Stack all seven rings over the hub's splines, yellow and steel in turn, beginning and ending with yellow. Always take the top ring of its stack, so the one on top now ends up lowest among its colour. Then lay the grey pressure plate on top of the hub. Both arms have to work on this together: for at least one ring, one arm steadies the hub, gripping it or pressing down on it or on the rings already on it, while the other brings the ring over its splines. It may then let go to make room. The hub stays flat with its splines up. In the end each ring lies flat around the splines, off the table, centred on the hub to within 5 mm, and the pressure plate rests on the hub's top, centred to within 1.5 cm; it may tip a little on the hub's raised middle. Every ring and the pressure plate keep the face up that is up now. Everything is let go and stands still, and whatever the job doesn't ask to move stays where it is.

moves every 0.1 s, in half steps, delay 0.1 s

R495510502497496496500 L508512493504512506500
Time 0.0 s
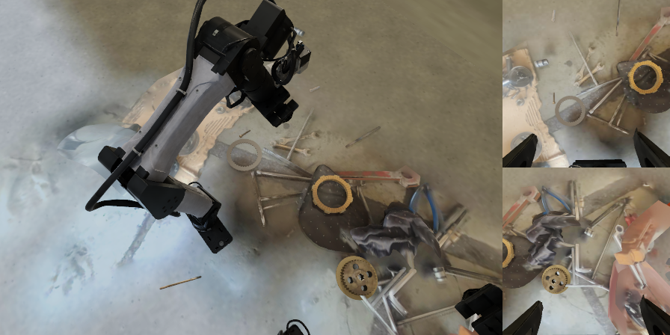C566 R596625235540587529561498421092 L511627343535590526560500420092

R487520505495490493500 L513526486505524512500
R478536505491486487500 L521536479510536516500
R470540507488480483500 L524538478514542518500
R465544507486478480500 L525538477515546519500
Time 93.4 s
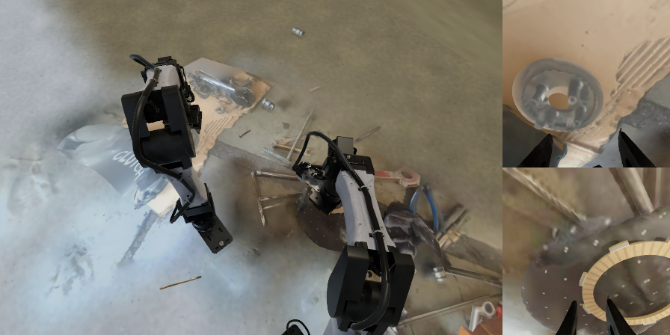C566 R549692302501600499572500569025 L447687361502600498600498503062

L495496502503496504500
L493496501503496504500
L493496501
L494496499
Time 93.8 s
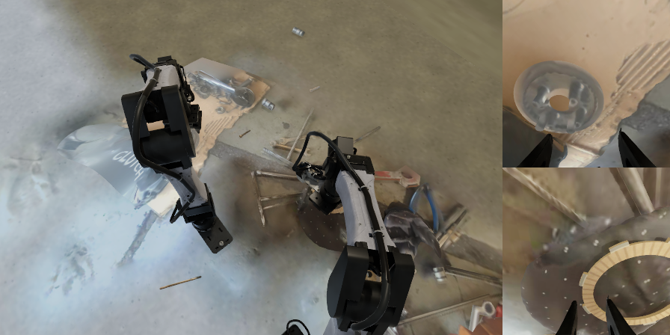C566 R549692302501600499572500569025 L447687361502600498600498503062

L494496499
L496496500
L496496500
L496496498
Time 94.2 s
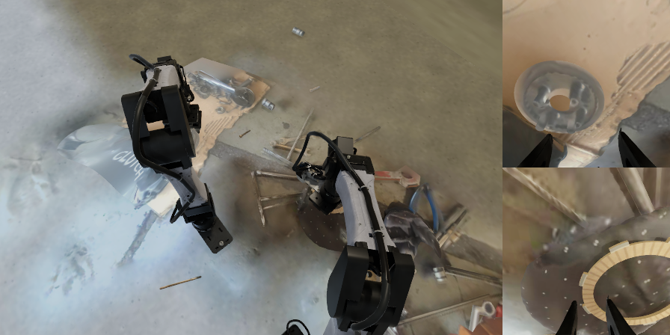C566 R549692302501600499572500569025 L446687361502600498600498504062

L498496499
L498496499
L498496499
L498496499
L498496499
L499496502
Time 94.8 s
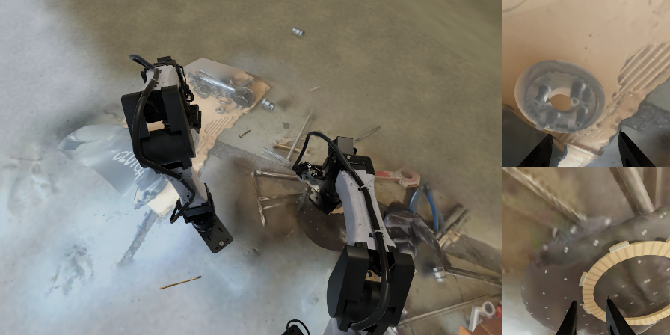C566 R549692302501600499572500569025 L446687361501600499600499504062

hold
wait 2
R498506499 L503506495500504500500
R495512497 L503516488500508500500
R495514497 L504522487498512499500
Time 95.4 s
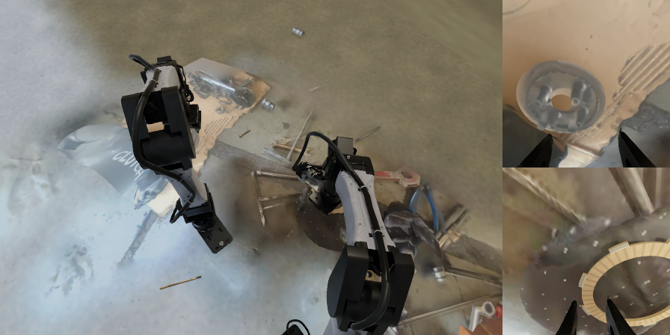C566 R549693302501600499572500569025 L446688361501600500600499504062

R495512497 L504526491497516501500
R496508500 L504526495498518499500
R496506500 L505528494497520501500
R496504500 L506528492496520500500
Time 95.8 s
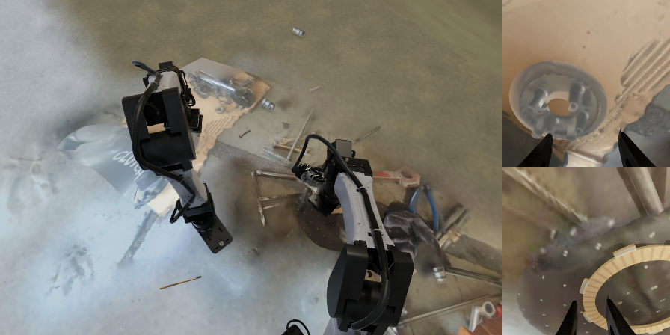C566 R549694302501600499572500569025 L446691360500600501600500499062

R496502500 L506528492496520500500
R496502500 L508528493495520497500
R496502500 L509530491495520497500
R496502500 L509530491495518497500
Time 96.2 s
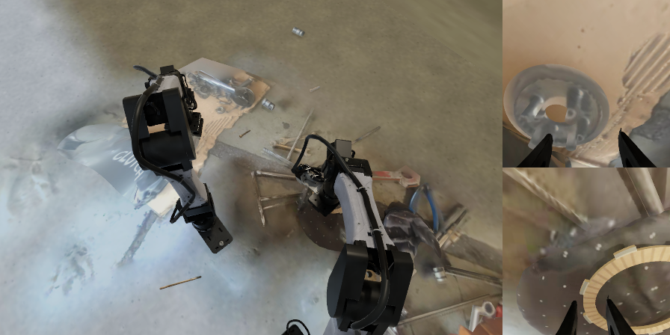C566 R549694302501600499572500569025 L446694360499600502600501492062

L509530491492514498500
L510530494492510498500
L508530493492508498500
L508528493492506498500
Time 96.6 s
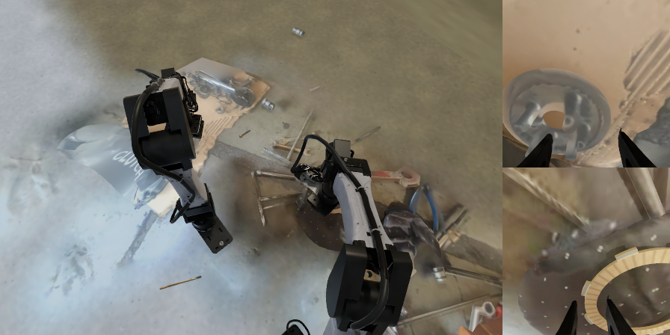C566 R548694302501600499572500569025 L446696360499600502600501490062

L506526496492506498500
L505524498493506496500
L507524499493506496500
L507520499493508496500
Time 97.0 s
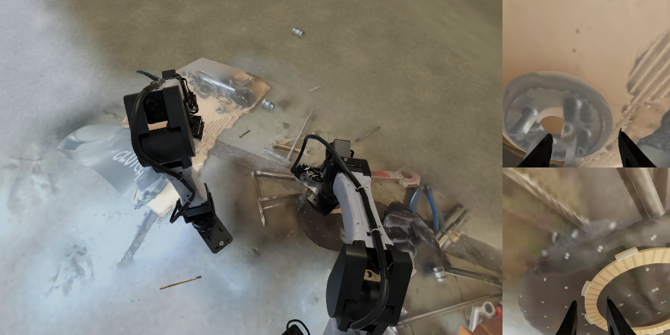C566 R548694302501600499572500569025 L446697360499600502600501490062

L508518497493508496500
L508516497493506496500
L507514499493506496500
L507514499493506496500
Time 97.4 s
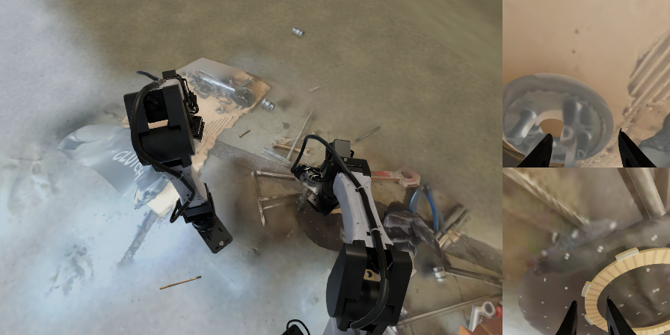C566 R548694302501600499572500569025 L446698360499600501599501490062

L509514500495506497500
L506508501496506498500
L503502504
L503500504
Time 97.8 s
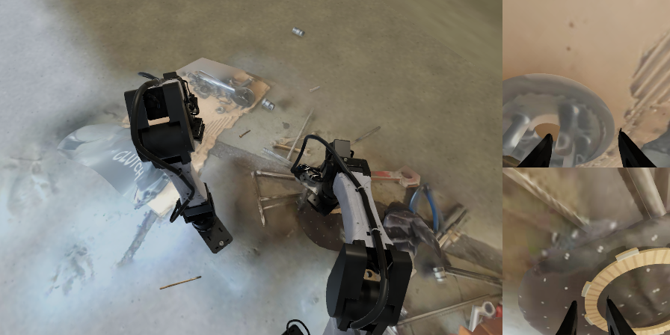C566 R548694302501600499572500569025 L446700359500600498599500488062

L502498505
L502496505
L502496505
L502496505
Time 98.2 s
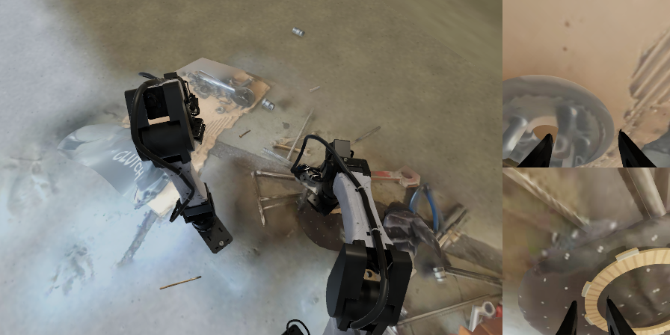C566 R548694302501600499572500569025 L446700359500600498599500487062

L500498504
hold
hold
hold
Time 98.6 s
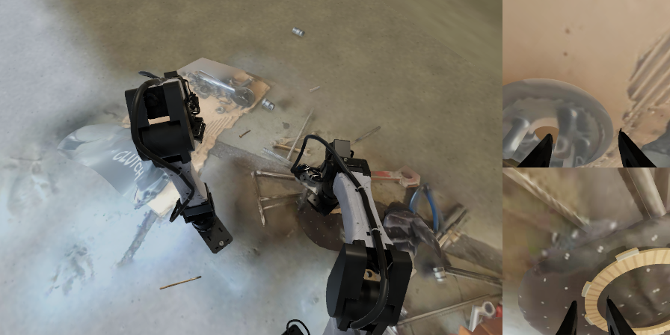C566 R548694302501600499572500569025 L446699360500600499599500487062

R500500500500498500481 L500500500500498500468
R500500500500498500481 L500500500500498500468
R500500500500498500493 L500500500500498500484
R500500500500498500495 L499500497500498500484
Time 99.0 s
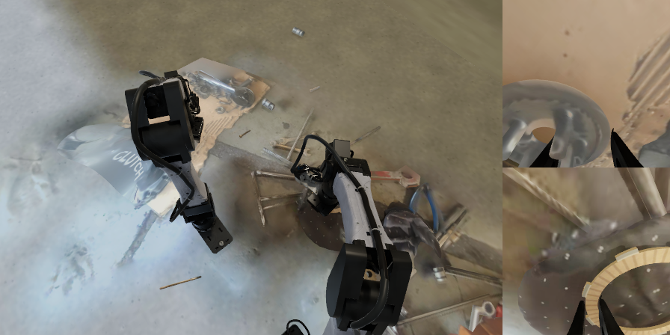C566 R548694302501600499572500569012 L446699360500600499599500486047

R500500500500498500495 L499500497500498500484
R500500500500498500495
R501484498 L505484498
R498468495 L510468498500502500490
R494448486503506499490 L523446498502510501490
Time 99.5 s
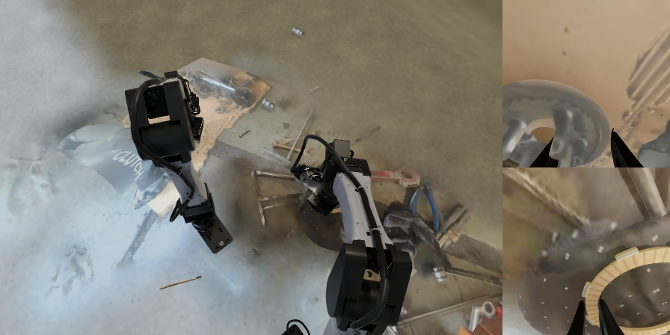C566 R548694301501600498572501569011 L448698358501600494599498486047

R487426476504510500490 L536428500508518502490
R480414464507516499490 L544424497514528503490
R475408459512522499490 L549430491517536502490
R471422446511526501490 L554450475513542500490
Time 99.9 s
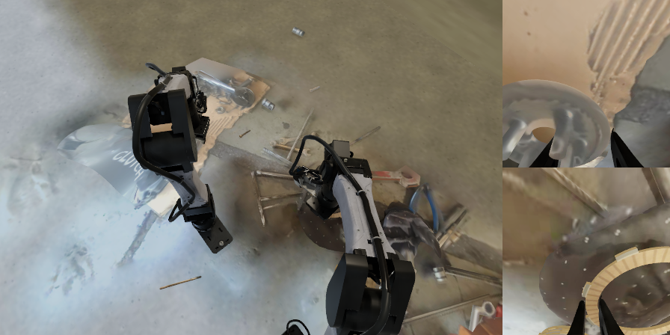C566 R546687295501600496575501567011 L454690355500600496597499475047

R468440438508530502490 L560468465509548500490
R465460430505532503490 L566488452504550500490
R464470427507534504490 L567500446500550500490
R472474426507536504490 L568500451500550500490
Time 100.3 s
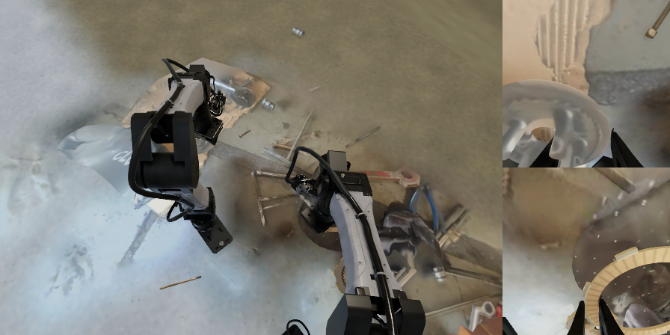C566 R540682283502600495582501557011 L466686350499600499588500452047

R480474428509536504490 L572500457500550500490
R501476434509536504490 L573500460502550501490
R517478437509536504490 L572502457500548500490
R534480443511534505490 L568502456500548500490
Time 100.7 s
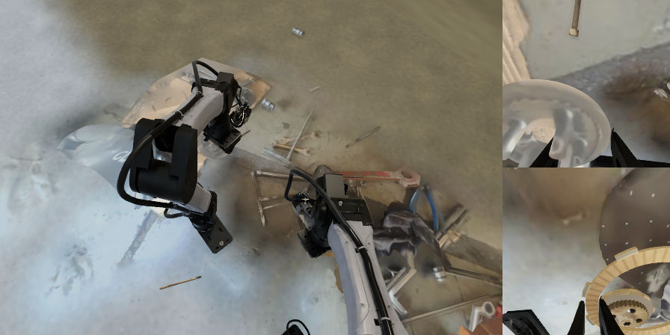C566 R540681268501600494590501543011 L481685344499600499569500428047

R551482447509536504490 L568502453500548500490
R556482449509534504490 L565502449502546501490
R558484450508532506490 L562500446503546499490
R553484450506528505490 L558500441502546501490
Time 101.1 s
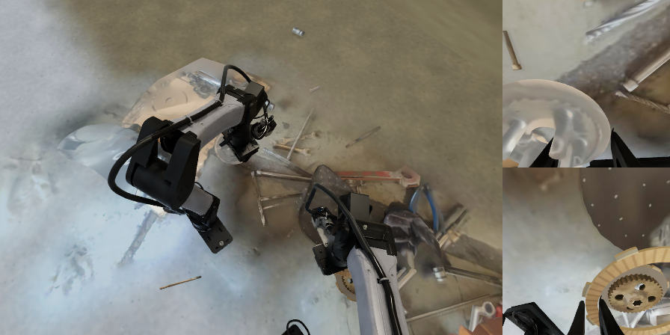C566 R548680260500600495596502527011 L492685338499600499550500413047

R550482453506524505490 L554500440500544500490
R538490463507518504490 L549502437500544500490
R528498469507514504490 L547502436500544500490
R514518480507508504490 L544502433500544500490
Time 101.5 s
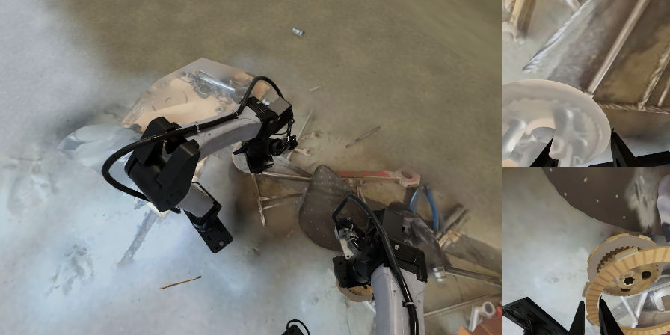C566 R556681252498600495599503515011 L504685327499600500522500402047

R507534490507504504490 L543502430502544501490
R502534496507502504490 L541502433502542501490
R501528498505502503490 L538502441500538500490
R500518500 L526502460500526500490
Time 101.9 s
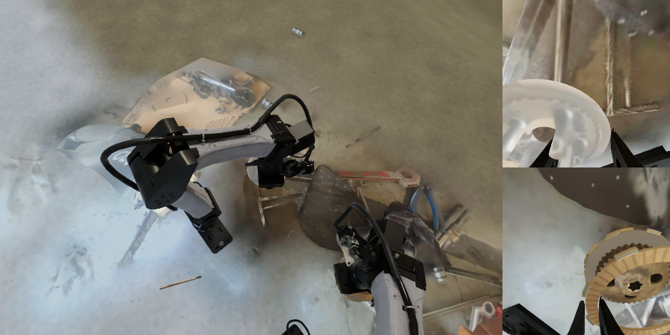C566 R557687252498600497599502515011 L511685317499600500499500400047

R500510500 L527500468500522500490
L530496475501520498490
R501500503 L533494478502520496490
R503500504 L530492484503518495490
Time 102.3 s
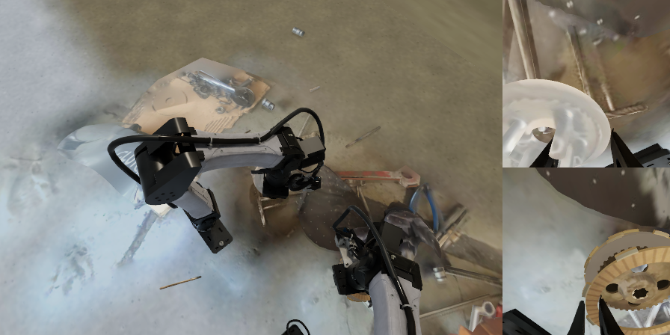C566 R557688251498600497599502515011 L514686311497600499488499401047

R501500503 L526492488503514495490
L526492493503512495490
R501498503 L528494493503512495490
R501498503 L528494493503514495490
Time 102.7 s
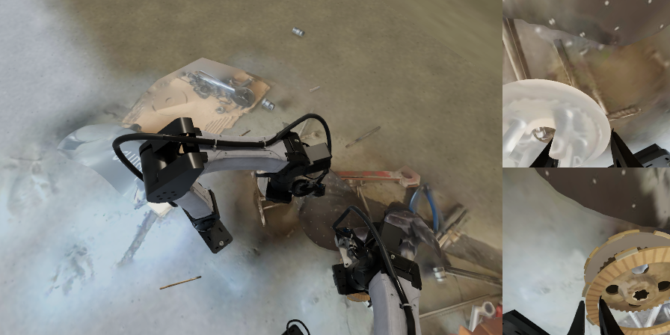C566 R557689251498600497599502515011 L517686308496600499482499402047

L527494491503514495490
R502498501 L527492495503512495490
L523492498503510495490
L519492503503508495490
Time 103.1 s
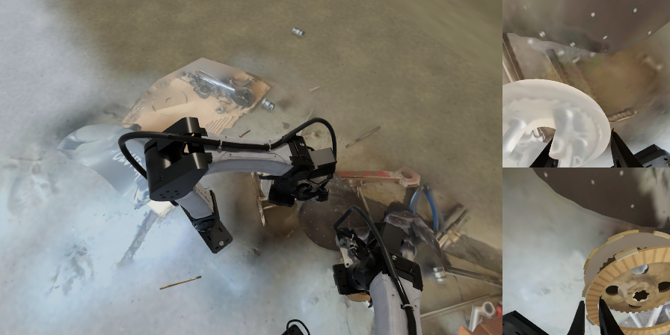C566 R557689251497600498599503513011 L518686307496600499479499402047

L514492503501506494490
L514492503501506494490
L514492503501506494490
L514492503503506495490
